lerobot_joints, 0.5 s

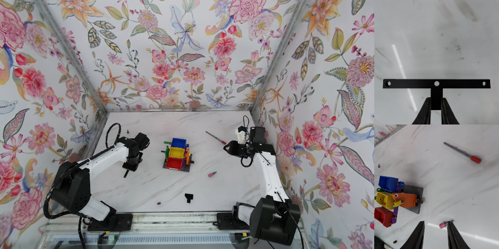R joints -12 71 57 -48 -32 5, 300 -277 189, 50 43 -75, 0 -86 -50, 31. L joints -26 91 62 -61 -17 -101, 261 233 91, 12 26 -96, 96 -27 5, 15. Camera -120 -61 901, 64 0 -77, -1 -100 0
{"right_j1.pos": -12.4, "right_j2.pos": 70.8, "right_j3.pos": 56.8, "right_j4.pos": -48.1, "right_j5.pos": -32.0, "right_j6.pos": 4.5, "right_grip.pos": 33, "left_j1.pos": -25.8, "left_j2.pos": 90.9, "left_j3.pos": 61.7, "left_j4.pos": -61.0, "left_j5.pos": -16.6, "left_j6.pos": -101.0, "left_grip.pos": 16}

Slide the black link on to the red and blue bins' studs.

{"right_j1.pos": -12.4, "right_j2.pos": 70.8, "right_j3.pos": 56.8, "right_j4.pos": -48.1, "right_j5.pos": -32.0, "right_j6.pos": 4.5, "right_grip.pos": 34, "left_j1.pos": -22.3, "left_j2.pos": 95.2, "left_j3.pos": 87.0, "left_j4.pos": -79.9, "left_j5.pos": 10.0, "left_j6.pos": -101.0, "left_grip.pos": 0}
